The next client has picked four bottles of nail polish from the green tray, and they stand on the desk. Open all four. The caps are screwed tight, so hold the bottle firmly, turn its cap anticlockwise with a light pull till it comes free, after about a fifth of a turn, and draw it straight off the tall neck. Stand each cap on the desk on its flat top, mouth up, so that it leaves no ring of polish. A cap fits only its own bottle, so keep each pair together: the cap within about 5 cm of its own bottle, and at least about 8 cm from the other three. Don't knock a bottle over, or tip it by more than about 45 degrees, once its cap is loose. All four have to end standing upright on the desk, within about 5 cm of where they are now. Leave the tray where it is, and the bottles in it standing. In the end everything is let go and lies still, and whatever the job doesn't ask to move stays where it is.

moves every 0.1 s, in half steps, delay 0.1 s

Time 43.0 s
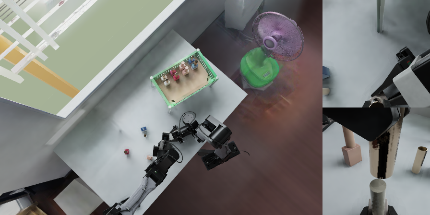C580 R503825262411521460459500591019 L503803263509570570599500487014

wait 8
R502502499499500498526 L504480495505498489490
R502502499499500498526 L507462493509496482490
R519500506495508496522 L506446498517484461490
R536496514491516494500 L503438508523472445490
R547492519482524488500 L491438511527460426490
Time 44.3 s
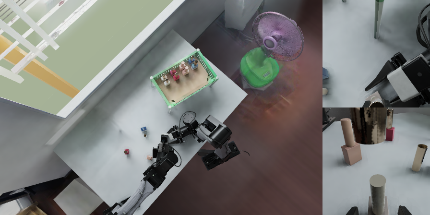C580 R504826262410521461461502592044 L504797262514565575599491489014

R548486518475526485500 L480434514528450410490
R533466516465524485500 L472430512526446400490
R519446516457520486500 L469424512526444393490
R509420503449510486500 L475420510522450388490
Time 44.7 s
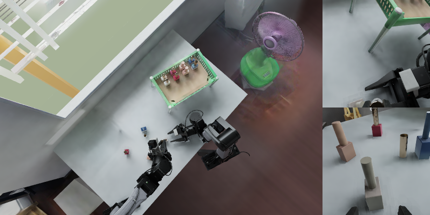C580 R510823266407523470473514595044 L501790261519549585589454507014

R506404491440500487500 L480422506520456384490
R506390484440496487500 L489420505519466380490
R509388477438496484500 L492418503520472377490
R507366471456496492500 L501420494519484375490
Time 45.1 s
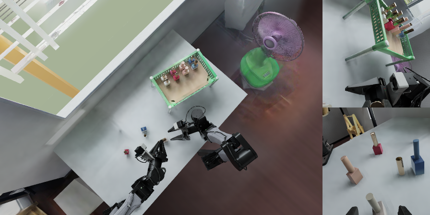C580 R509804268407519468476534591044 L498779260522527594544412515014

R505342468471496503500 L507420485521496374490
R498338465482502510500 L506432477518502385490
R491346462489506512500 L502442472516506397490
R487382460497502514500 L501464477510506430490
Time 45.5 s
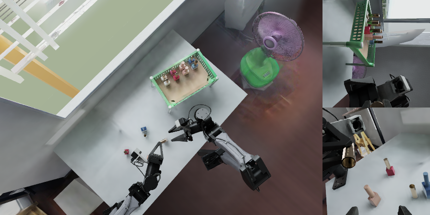C580 R509783265406513467474538589044 L497773258526509596498400509014

R488410469507500517500 L500486483505506458490
R493444486507502514500 L503494493504504478490
R495456496509504513500 L503498498501504487490
R497460499511504512500 L504496499502504492490
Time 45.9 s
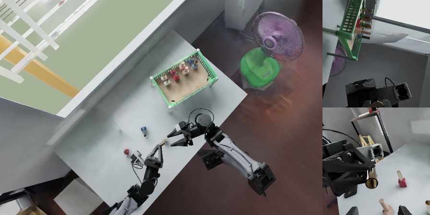C580 R508773260407509465471538588044 L496771255527500596478403507014

R497464499512504511500 L507498500501504494490
R497464499512504511500 L506498501
R497464499512504511500 L506500501
R499466498510502510500 L506502501
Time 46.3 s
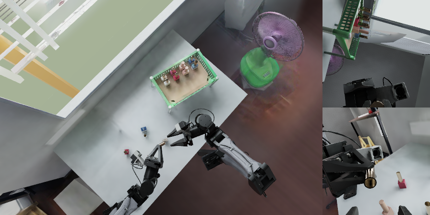C580 R508772260406508466471536588044 L496770255528498596475403506014

R498476501507502507500 L506504501
R498490501 L506506501
L503508501
L501508502
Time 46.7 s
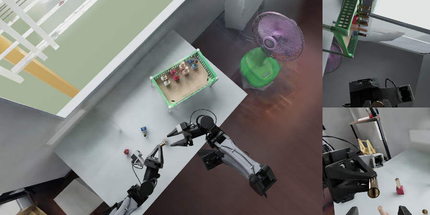C580 R508768260406506467470533590044 L497769255529498596474404506014

L501508502
L501506502
L501504502
hold
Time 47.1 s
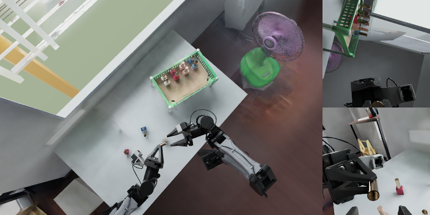C580 R508768260406506467471532590044 L497770255529498596474404506014

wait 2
R490500492500494500500
R478498486499488498500
R469500483498484497500
R464502486497484495500
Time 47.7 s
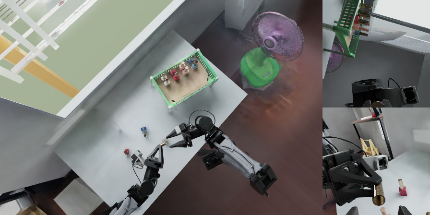C580 R506768258407506463467533589044 L497770255529498596474404506014

R472508490495488493500
R478512493494492495500
R487512499497496495500
R492512503
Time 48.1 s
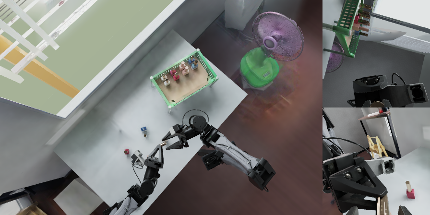C580 R502768256410507457462535586044 L497770255529498596474404506014

R495508506
R496510505
R496512505
R496512505
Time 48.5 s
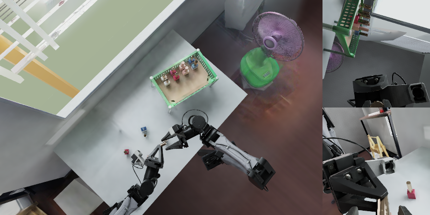C580 R502768256410507457462535585044 L497770255529498596474404506014

R496510505
R498506501
hold
hold
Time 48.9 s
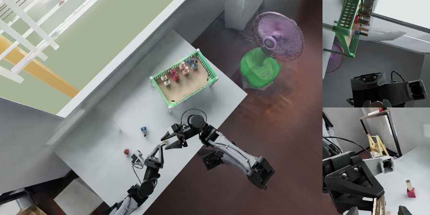C580 R501769256410508456462537585044 L497770255529498596474404506014

hold
R500502500500500500460
R500502500500500500460
R500502500500500500477
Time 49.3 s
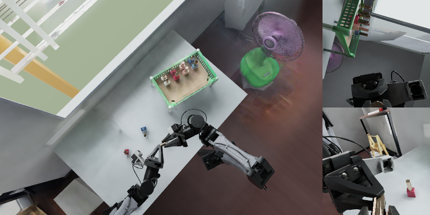C580 R501769256410508457462536585019 L497770255529498596474404506014

R500502500500500500486
R500502500500500500486
R500500500500500500486
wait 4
L501502497500500500532
L498502494500500500532
R505504504499504498490 L503516476498508511524
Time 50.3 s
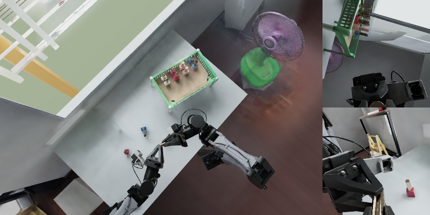C580 R501769256410508457462536585015 L497770255529498596474404506032

R510508508499506498490 L505530458498516521500
R519518521498518494490 L498548455496522539500
R527528532496528491490 L491558462495526557500
R523542533493534476490 L477572470494530577500
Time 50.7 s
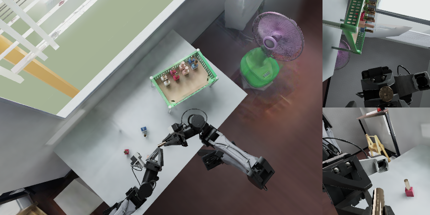C580 R502769258409509460465537586015 L497773251535502594484402509045

R513552525490534464490 L461588471492534595500
R513570515486536444490 L448598460494542604500
R517574508487536431490 L446604450493550607500
R535578495492532421490 L453612435496562600500
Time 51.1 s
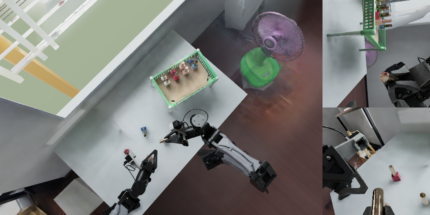C580 R503777261407528475491547588015 L488781248543521588530405509045

R551588489493530412490 L462616424497570594500
R572598482499522406490 L478606418508580582500
R585602478503516401490 L492586418519590570500
R586604484510506398490 L502574421530596555500
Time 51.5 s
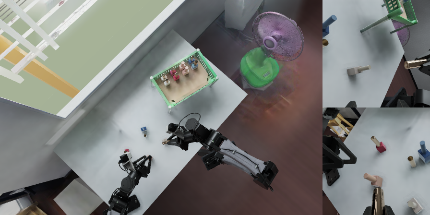C580 R507785259420557483515547587014 L481792241552539576563422497045

R583604489516498397490 L510566423538600544500
R561604511533492407490 L513546448562596537500
R542602529548486421490 L514526474585592532500
R504600548560484447490 L509520492597582525500
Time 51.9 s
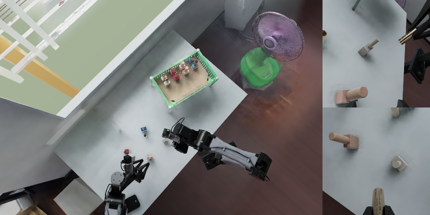C580 R514802257460591489531524592014 L478804234571543556569444454045

R469592560565484468490 L503510501608576520500
R466580550547488477490 L498506497612566518500
R479576534527494479490 L494502495613558517500
R501556516508502480490 L491508487601546516500
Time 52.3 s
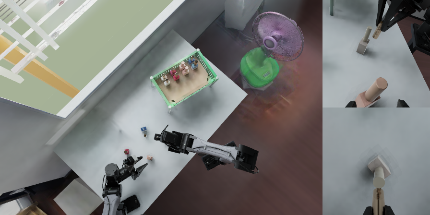C580 R511816261478597506524499597014 L475812236583531547555473421045

R513540501498508482490 L487516485591534515500
R514522493495508489490 L489518481559522508500
R514510488493506493490 L493522478530514501500
R512510489493506493490 L499504484519510499500
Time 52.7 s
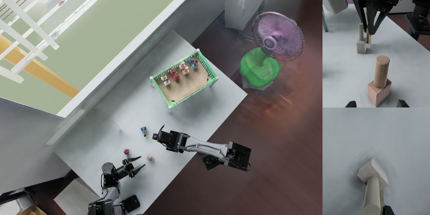C580 R511821262484599506524498597014 L473818235586524545547496412045

R512514492494506492490 L501498484513508498500
R512514492494506492490 L504492485511506498500
R510512493494506492490 L503494483505506497500
R509508492494506495490 L503498483502504496500
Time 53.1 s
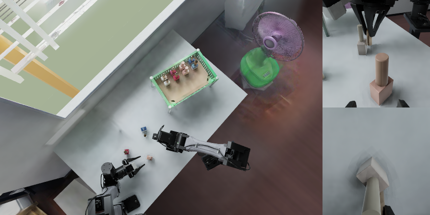C580 R512822261486599505524498597014 L473818236587522545545503411045

R509506492495506496490 L504500481499504496500
R507504493495506496490 L503500483
R507504493495506496490 L502498492
R507504493495504496490
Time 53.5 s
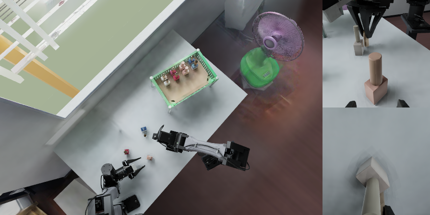C580 R512822261486599505525499597014 L473818234588521544544502410045

R508504494497502495490
R507504495
R506502498
hold
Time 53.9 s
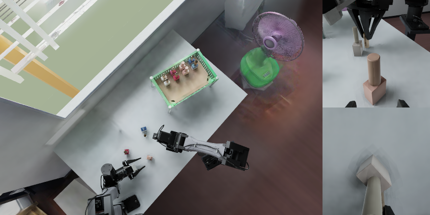C580 R513823261488599504527500596014 L473818233588520543544502410045

hold
hold
hold
R500500500501500502531
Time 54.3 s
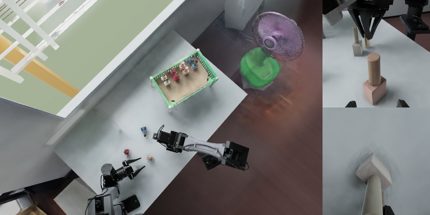C580 R513823261488599503527500596014 L473818233588520543544502410045

R500500500501500502531
R500500500501500502523
hold
hold
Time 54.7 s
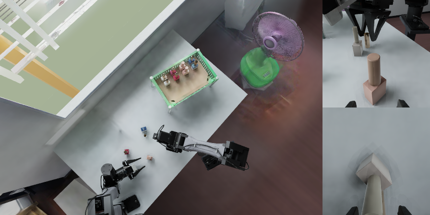C580 R513823260488599503527500596044 L473818233588520543544502410045

hold
R504488502503504505500
R507476503505508511500
R510456510513516515500
R514440517519524521500
R511440512524544517500
R513450505528560512500
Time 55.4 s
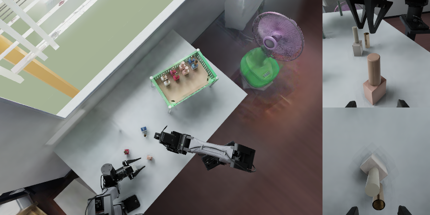C580 R512816261479597509533499594044 L473818233588520543544502410045

R499454491532576512500
R484448487539588517500
R450432481548588528500
R431432477554586533500
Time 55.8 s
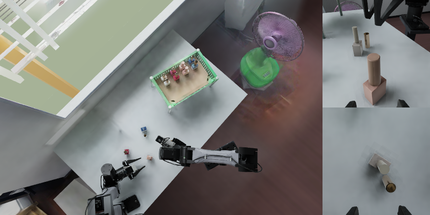C580 R510809254478594527558491581044 L473818233588520543544502410045

R413450465552582547500
R403462457549580561500
R410482450539570568500
R415496444531562571500
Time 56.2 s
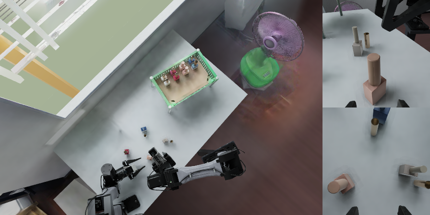C580 R494804240473581551582492556044 L473818233588520543544502410045

R445506458525542551500
R464510472520524530500
R483500497517514518500
R493490515516510509500
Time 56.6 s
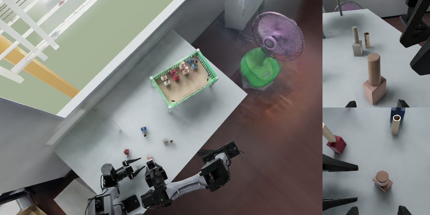C580 R484808229466571562591508540044 L473818233588520543544502410045

R496488519515506504500
R498488518514504503500
R499492520514502500500
R499492520514502500500
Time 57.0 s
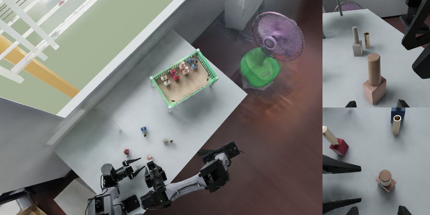C580 R484807229466570563592510539044 L473818233588520543544502410045

R500494517513502498500
R500496514511502498500
R501498509507502500500
R502498506
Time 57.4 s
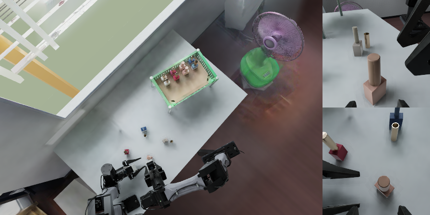C580 R484807231466566567592508539044 L473818233588520543544502410045

hold
hold
hold
hold
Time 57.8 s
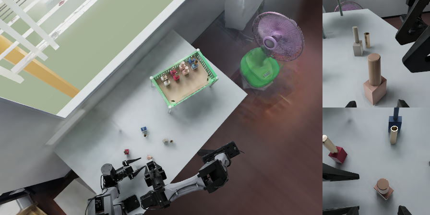C580 R484806231466565568592508538044 L473818233588520543544502410045

R500510510499502496500
R495518521502504492500
R492526530503506491500
R490530536502508489500
R488526532502508492500
R486522529501508494500
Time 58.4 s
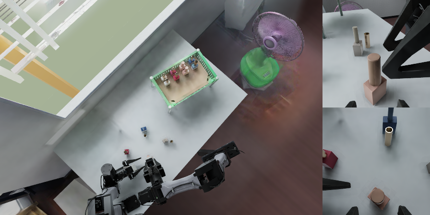C580 R483810236472565570594504534044 L473818233588520543544502410045

R488518518499506496500
R492514513
R495508506
R497504502
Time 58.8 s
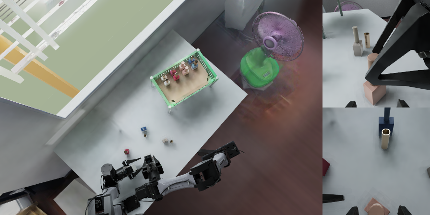C580 R482813239476565572595501531044 L473818233588520543544502410045

R496504501
R496504501
R496504501
R496502501
R496502501
R496504498
R496504498
R495502496
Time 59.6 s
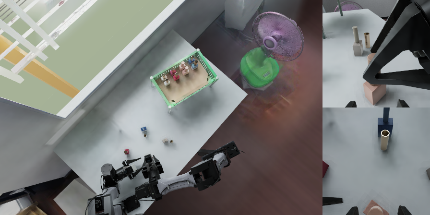C580 R482813240477565572595501530044 L473818233588520543544502410045

R497502495
R498502497
R498502497
hold
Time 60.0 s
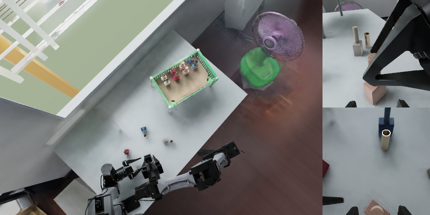C580 R482813239476566572595501531044 L473818233588520543544502410045

hold
hold
hold
R500500500502500499460 L500500500500500500513
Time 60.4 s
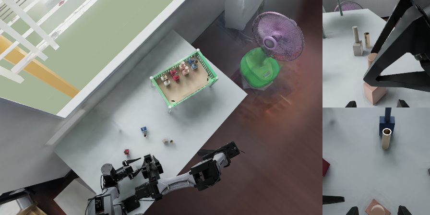C580 R482814239476566571595501531044 L473818233588520543544502410045

R500500500502500499460 L500500500500500500513
R500500500502500499477 L500500500500500500506
R503500501502500499484
R503500501502500499484
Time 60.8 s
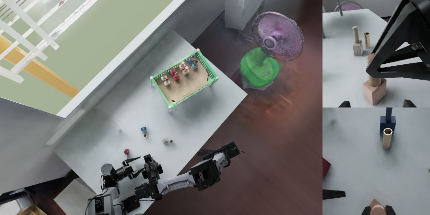C580 R481814239476566571595501531017 L473818233588520543544502410057

R503500501502500499484
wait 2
R492496491494494502490
R480494482488486503490
R467494474483468504490
R459494465477454506490
R462484463480434506490
R461476461482418510490
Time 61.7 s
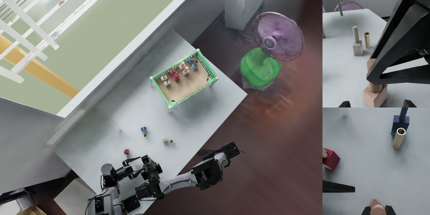C580 R479814238466568565588500547017 L473818233588520543544502410057

R471468464492414513490
R475460466500414514490
R482462474503430515490
R486462480503446515490
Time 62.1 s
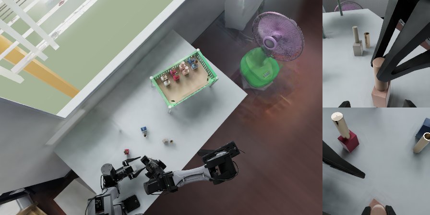C580 R481813236447570548565498576017 L473818233588520543544502410057

R487462487501470516490 L515504504504510502500
R488464493501486516490 L531506510505518504500
R491466501499498516490 L545510515504524502500
R498468508497506517490 L556520510498528501500
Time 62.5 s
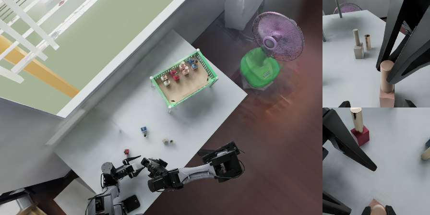C580 R481813235443570544557495582017 L475817236590520539539506408057

R497468507497508517490 L546522503493522500500
R497468507497506517490 L536518500492518498500
R497468507496506515490 L523514494493510500500
R499468506496506515490 L516516491492508498500
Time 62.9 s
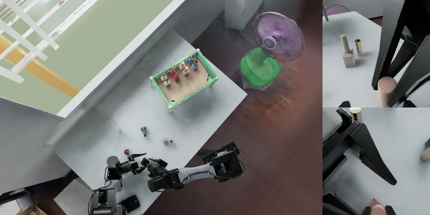C580 R481813236443569544557495582017 L481819238593520531531505405057

R499468506496506515490 L512514489494506499500
R497468507496506515490 L510514490494504499500
R496470505496504515490 L510512490494504499500
R495476503496504512490 L510510490497504499500
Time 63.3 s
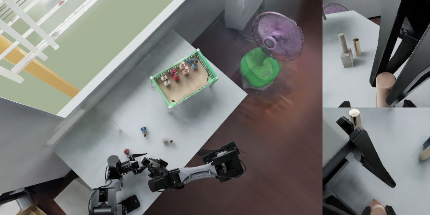C580 R482811236442568544558497581017 L481819237593520530530503405057

R494486502498502508490 L508506494
R493494500499502506490 L505502497
R494496499
R496498501
